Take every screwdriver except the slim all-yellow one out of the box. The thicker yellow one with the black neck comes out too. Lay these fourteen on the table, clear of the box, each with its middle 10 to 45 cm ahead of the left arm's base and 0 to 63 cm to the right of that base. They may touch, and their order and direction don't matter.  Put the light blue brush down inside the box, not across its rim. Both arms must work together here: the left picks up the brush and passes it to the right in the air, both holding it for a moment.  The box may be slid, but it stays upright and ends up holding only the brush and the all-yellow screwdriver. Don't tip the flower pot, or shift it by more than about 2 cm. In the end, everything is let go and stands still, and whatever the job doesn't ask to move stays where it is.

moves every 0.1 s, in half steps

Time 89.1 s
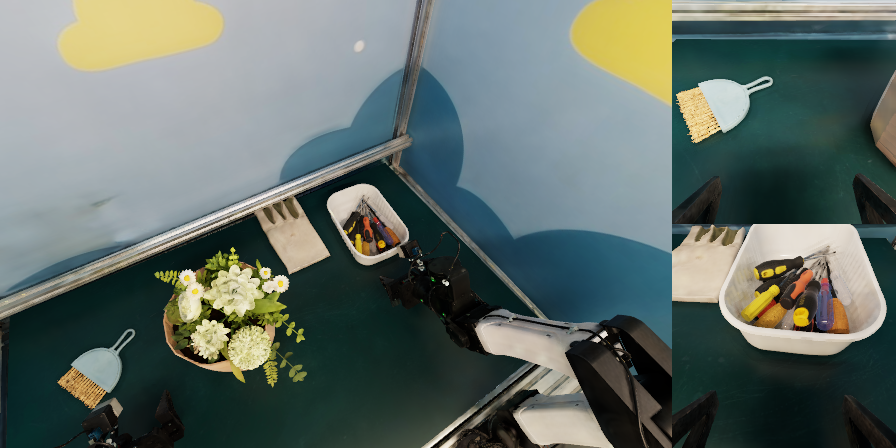C554 R538676343459558571586499551092 L406672266458542580588499547092

R500488504482526508460
R501476510463552516460
R502462520448576523460
R505456524440590528477
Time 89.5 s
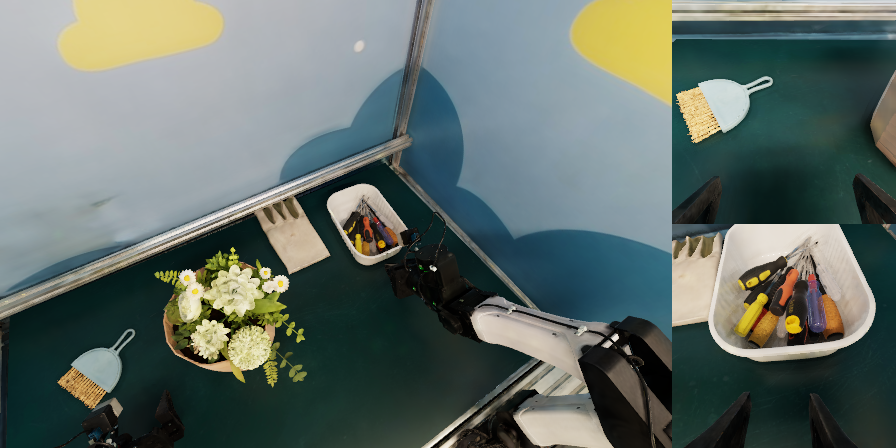C554 R536671347468565569594513531038 L406672266458542580588499547092

R516476516431600527486
R525504505421602524500
R529526498416602521500
R528528495416602521500
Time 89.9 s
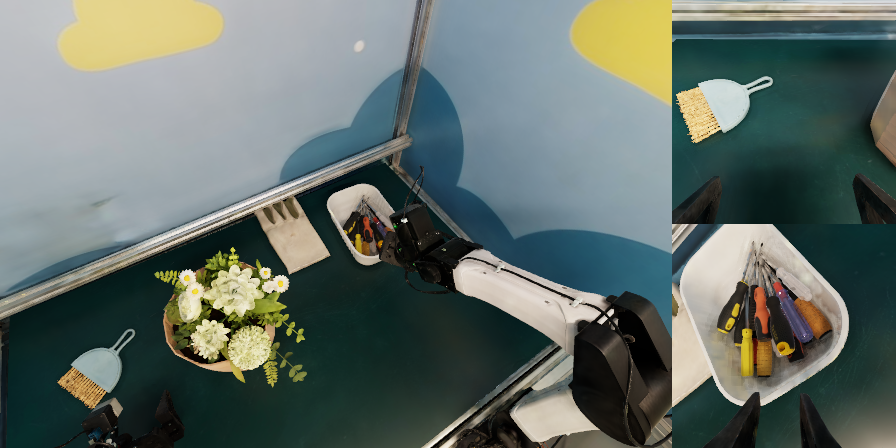C554 R534665354485582556593531480031 L406672266458542580588499547092

R528524500418602522500
R527520502418602522500
R525522501418600522500
R519522495417598524500
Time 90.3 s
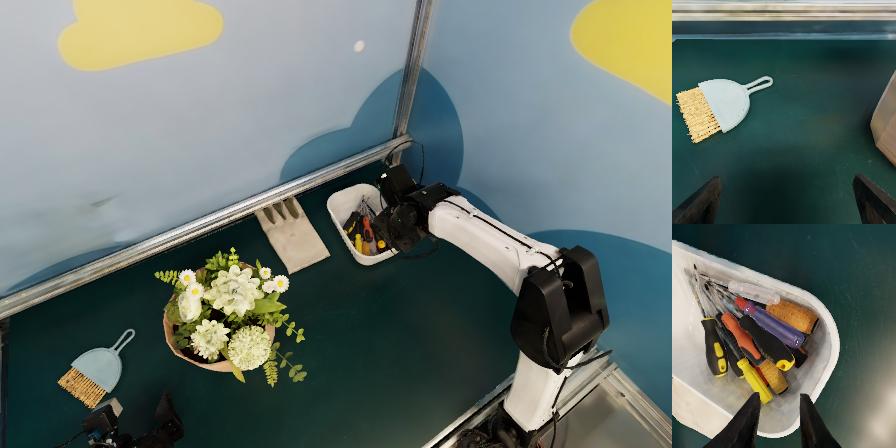C554 R534666361492594534571529436031 L406672266458542580588499547092

R517522475436570514500
R518518457453544505500
R518512448469522498500
R514506464479510497500
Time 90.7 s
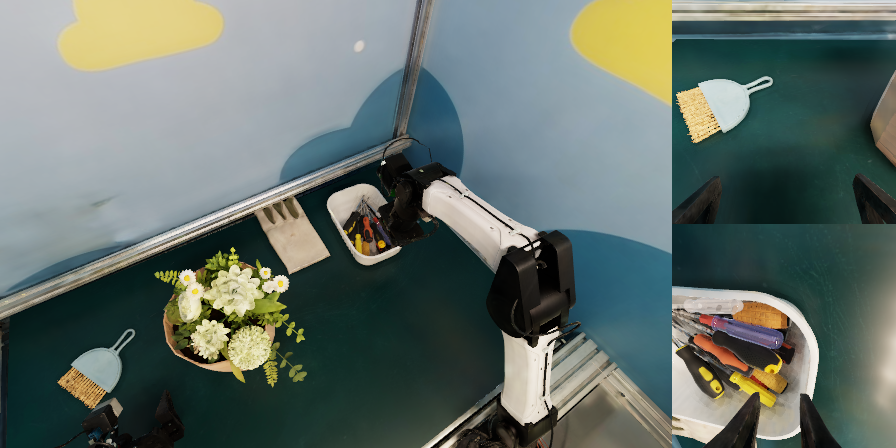C554 R535668361492599514547516413031 L406672266458542580588499547092

R508502479488506497500
R506502485492502498500
R504504489493502496500
R505506491
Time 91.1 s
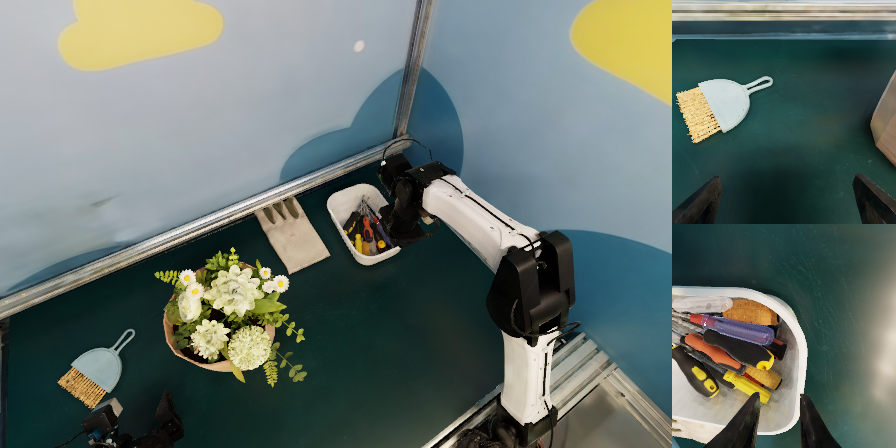C554 R536668359492599511545514412031 L406672266458542580588499547092

R502504497
hold
hold
hold
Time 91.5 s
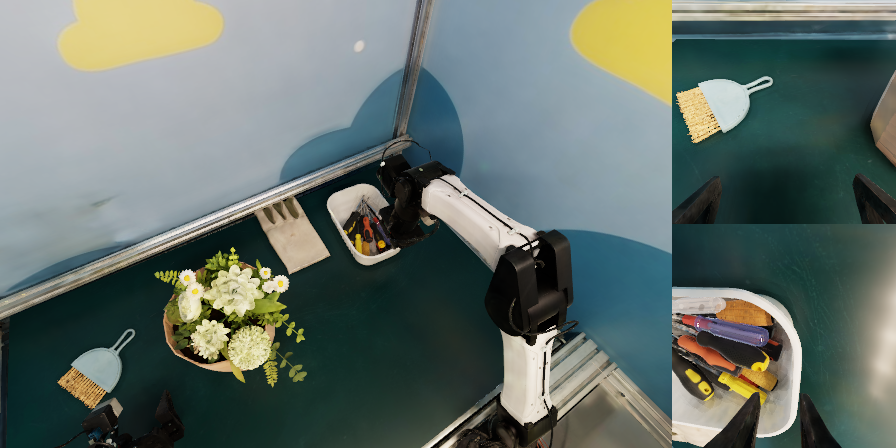C554 R536668358493599509545511411030 L406672266458542580588499547092

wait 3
R499512490502496501500
R497522477
R496540479
R492536486504496500500
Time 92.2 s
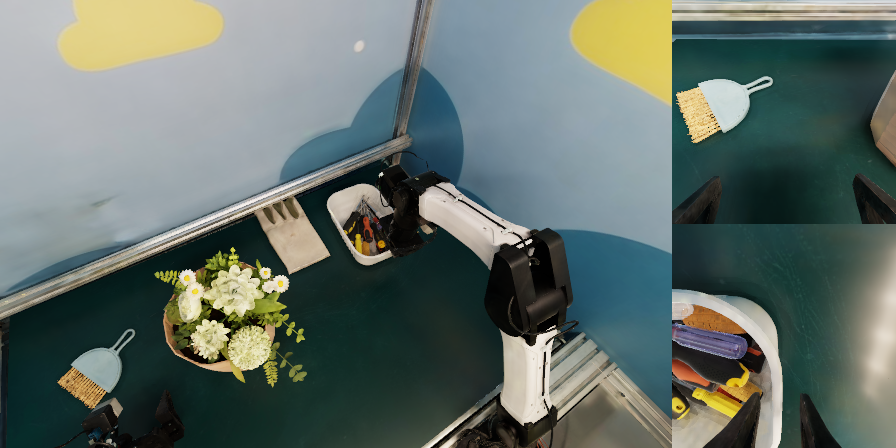C554 R537674355495600505545507411030 L406672266458542580588499547092

R486526504511496504500
R488530509511496504500
R492520507510498503500
R492506507508498502500
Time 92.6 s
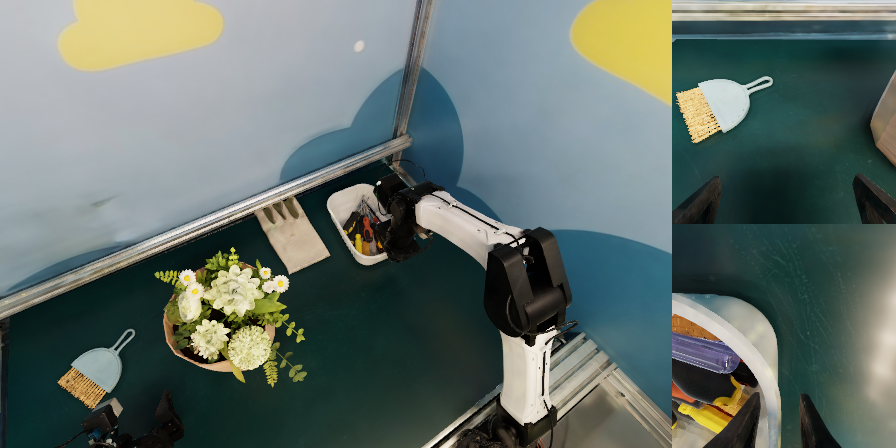C554 R536680356494599508546510412030 L406672266458542580588499547092

R494498503506498501492
R496496500503498502492
R497496498503498502484
R498494496502498501486
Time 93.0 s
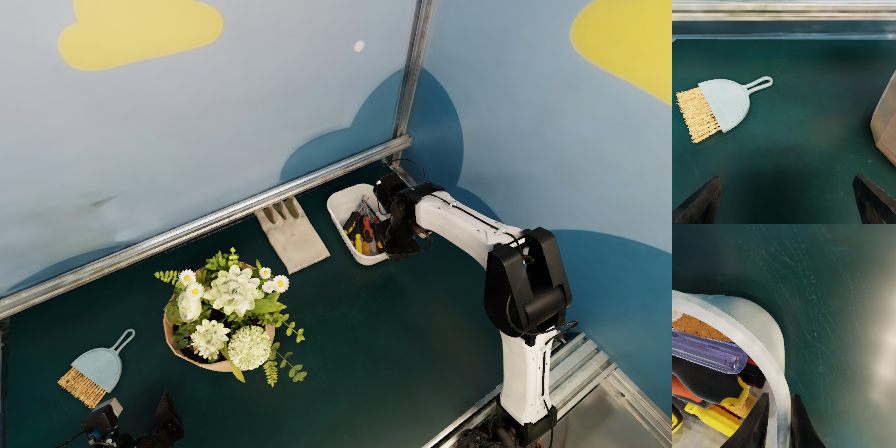C554 R535680357493599509546512412014 L406672266458542580588499547092

R506490490502498501488
R514484483502498501492
R537484468502498501494
R559482453500496500495
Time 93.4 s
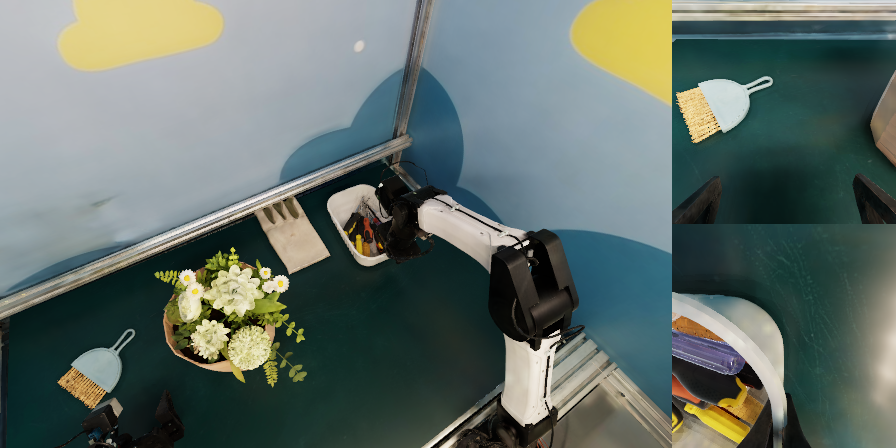C554 R537680355492599512546514412006 L406672266458542580588499547092

R577482438498496499495
R589484434495496497495
R573486450
R570486450
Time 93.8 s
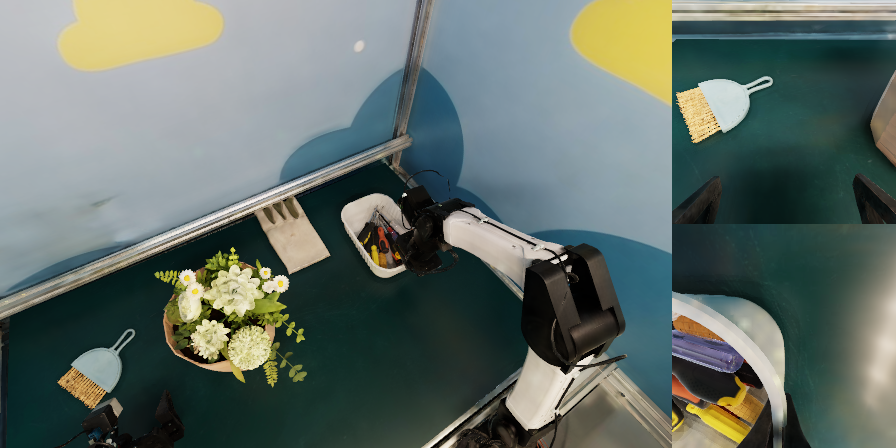C554 R547680347492599511547513413006 L406672266458542580588499547092

R571488449
R563488451498496499495
R569486448
R572488447
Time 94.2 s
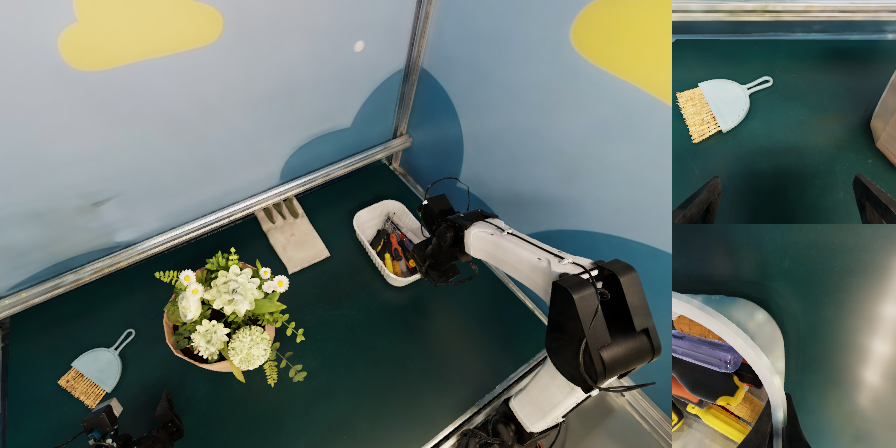C554 R556680341492599511548513413006 L406672266458542580588499547092

R561488454
R566488450
R566488450498496499495
R558490452
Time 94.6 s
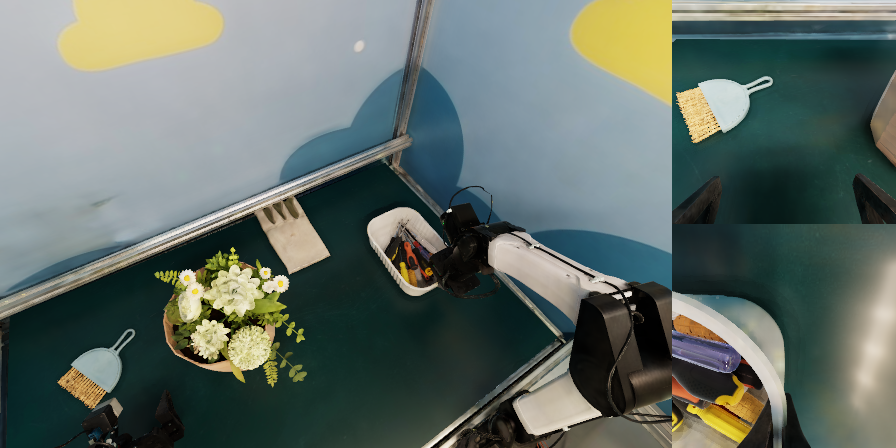C554 R566680334492599511548513413005 L406672266458542580588499547092

R554490455
R545490462
R543492462
R541492466499496502495
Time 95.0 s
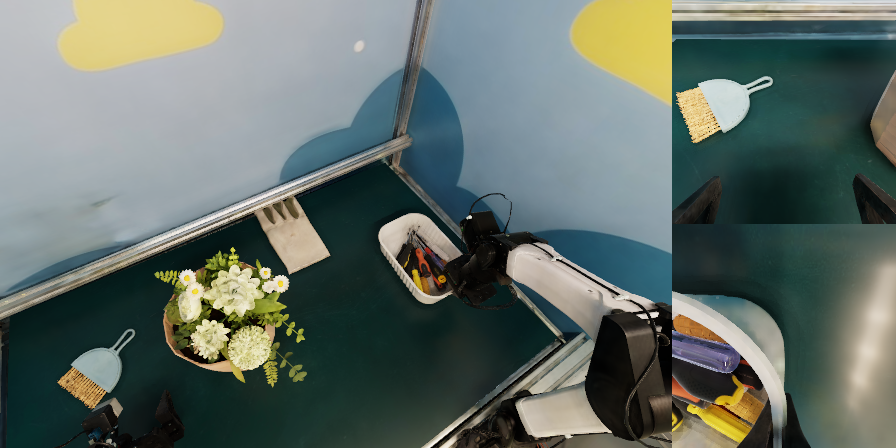C554 R573679330493599511549513414005 L406672266458542580588499547092

R529492473
R523492476
R517494478
R518496476
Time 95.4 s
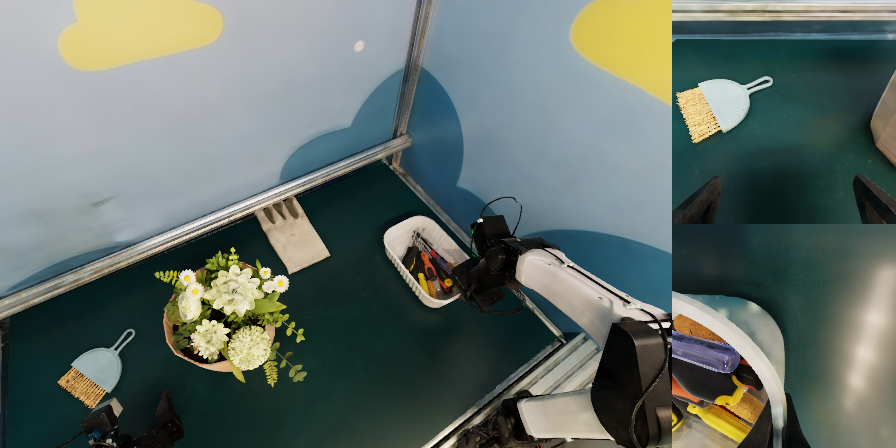C554 R576680328492599511550513414005 L406672266458542580588499547092

R518498476
R518498476
R518498476
R515498478
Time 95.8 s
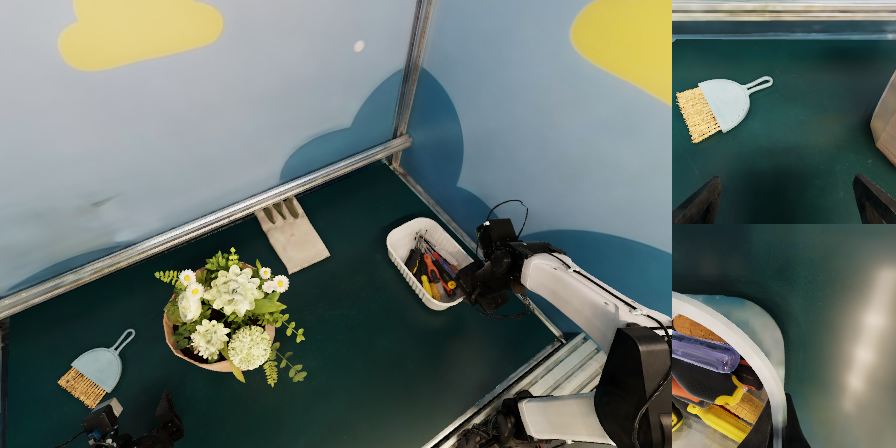C554 R578680326492599511551514415005 L406672266458542580588499547092

R511496481
R507496483
R507496483
R507496483
R507496483
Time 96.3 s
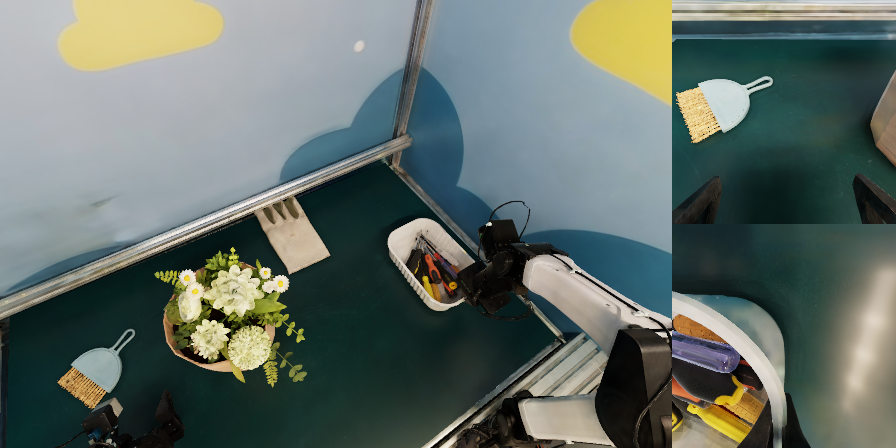C554 R579680326492599511551514415005 L406672266458542580588499547092

R505496484
R503496488
R500498493
hold
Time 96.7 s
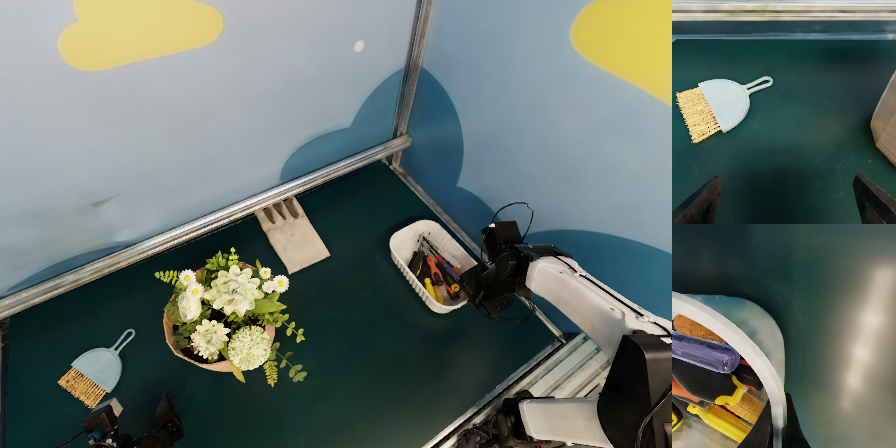C554 R580679324492599511550513415005 L406672266458542580588499547092

hold
R500500500500500500523
R501498503500500500523
R501480505502500501518
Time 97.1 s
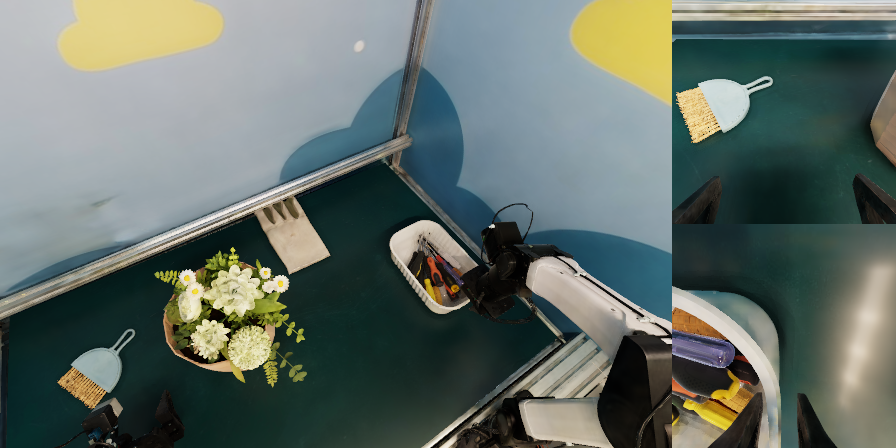C554 R580679323492599508550511414027 L406672266458542580588499547092

R501460514
R493420524507498500500
R485388533510496499500
R455412573508478491500
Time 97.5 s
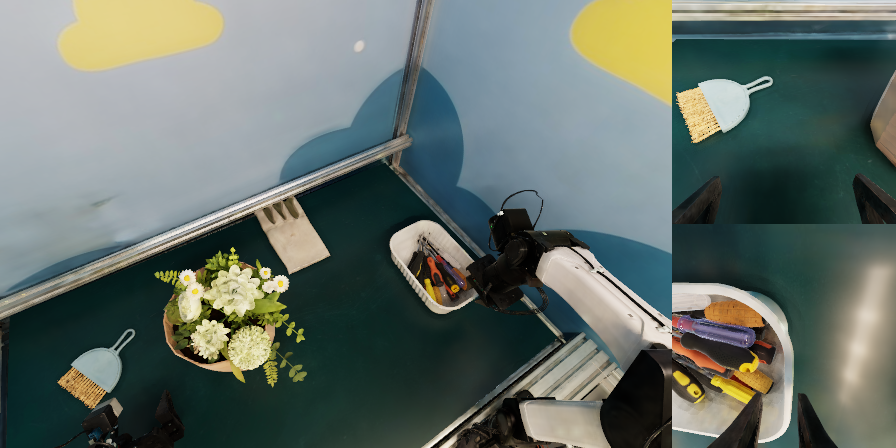C554 R580670324492599509550512414027 L406672266458542580588499547092

R429454602503462483500
R407498629496450475500
R407520640496446470500
R419514633501450470500
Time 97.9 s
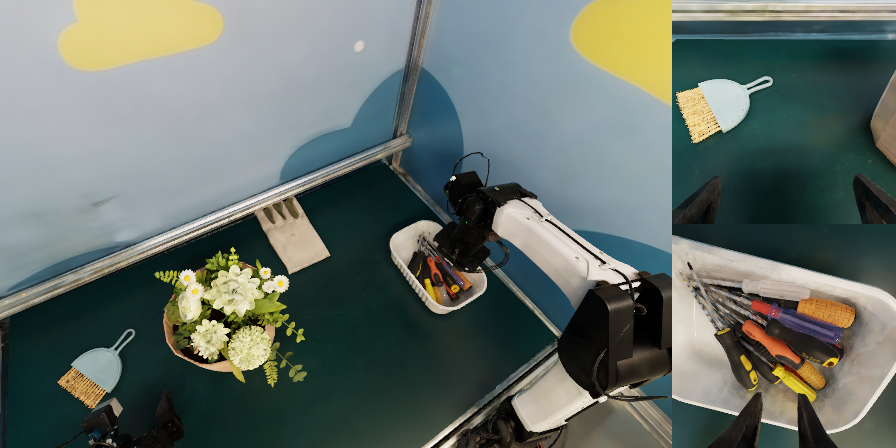C554 R565665344500600506571505429027 L406672266458542580588499547092

R429506623505454475500
R458504580504468481500
R482508543503480488500
R499512513501490491500
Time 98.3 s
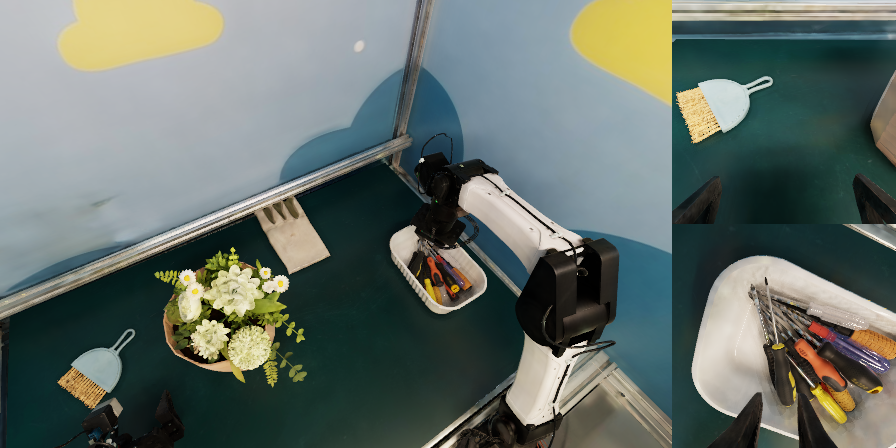C554 R558664355505600508580500440027 L406672266458542580588499547092

R497510512501494494500
R494510518503496495500
R493510519505496496500
R492510518504496498500
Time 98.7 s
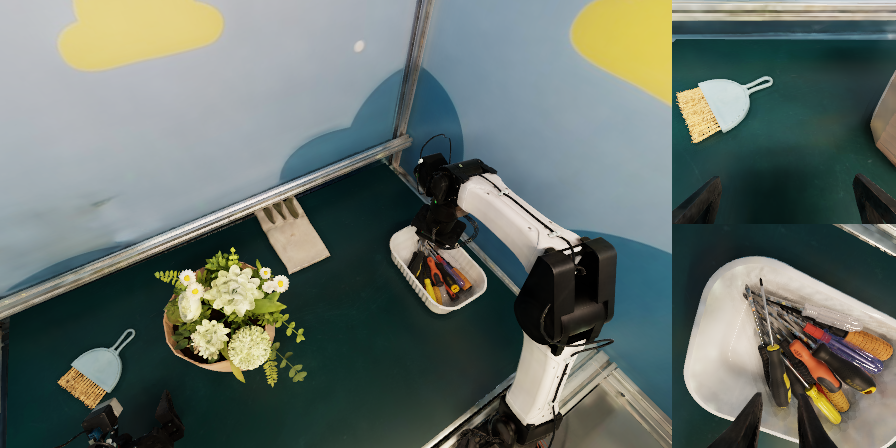C554 R559665355508599507581498441027 L406672266458542580588499547092

R491508516
R492502514
R496500511
R497498505
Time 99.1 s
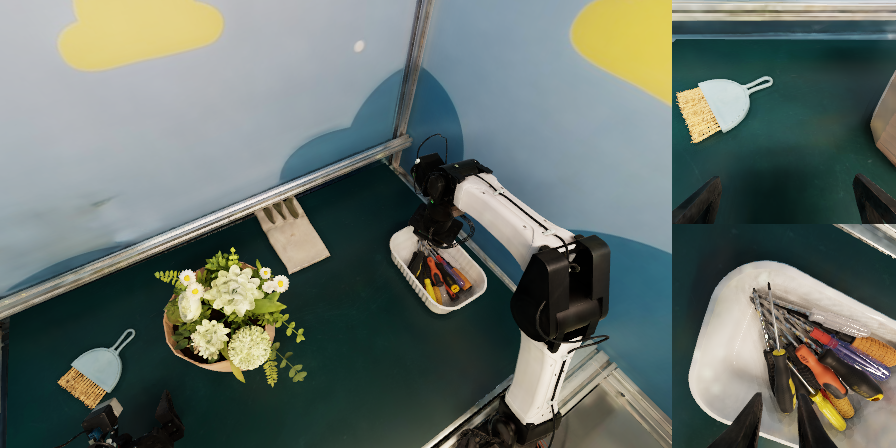C554 R558666357508599508582498443027 L406672266458542580588499547092

hold
hold
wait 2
R495518493500486500500
R490536485500474500500
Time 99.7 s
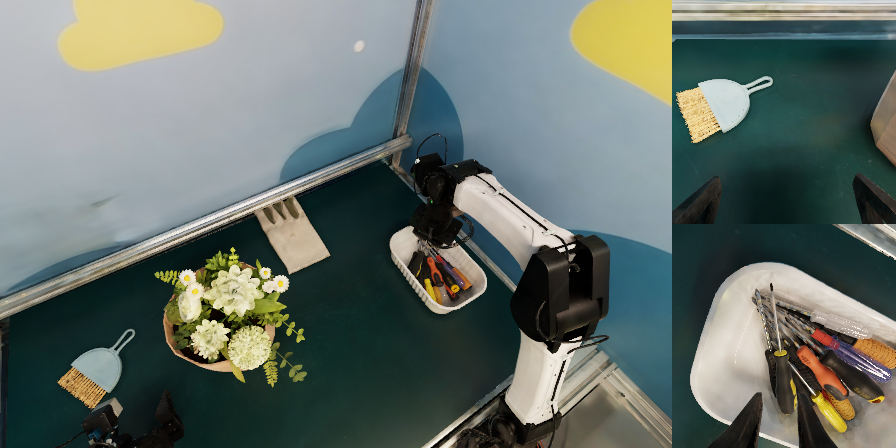C554 R558667357508599509583498445027 L406672266458542580588499547092

R492556482498472499500
R493558484502476501500
R494532499505486503500
R495514504507492504500
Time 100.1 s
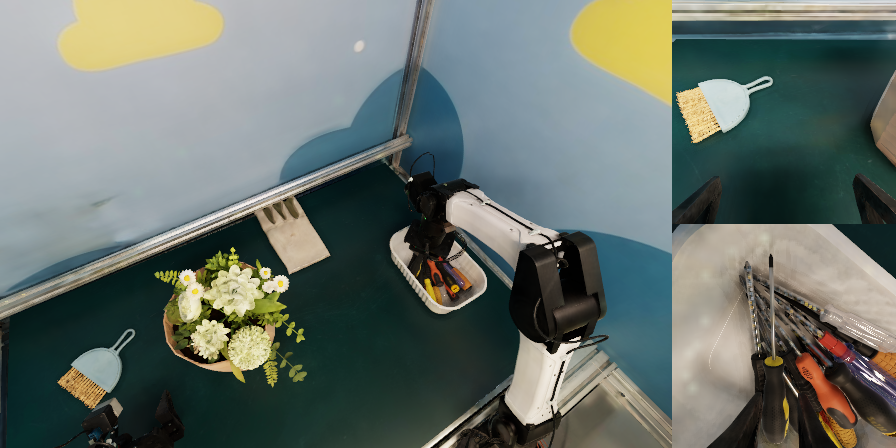C554 R557677354509599506589495454027 L406672266458542580588499547092

R493498508509496505500
R497500501504498505500
R499506495
R501510491
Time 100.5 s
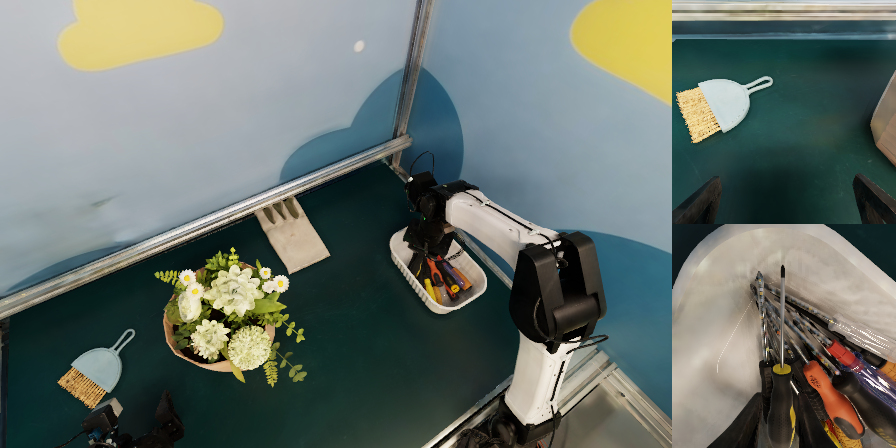C554 R557677356508599509589497455027 L406672266458542580588499547092

R500520488
R501528491
R500532493
R500534493
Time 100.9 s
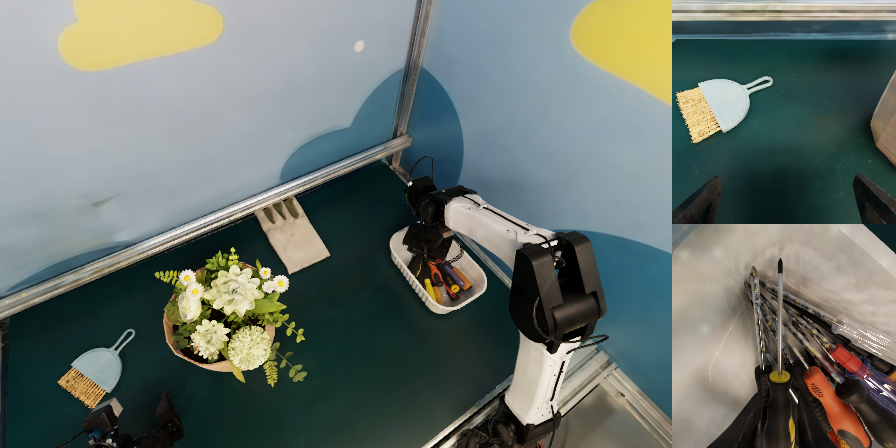C554 R557681355508599510589498455027 L406672266458542580588499547092

R500530493
R501524491
R501516491
R500512488
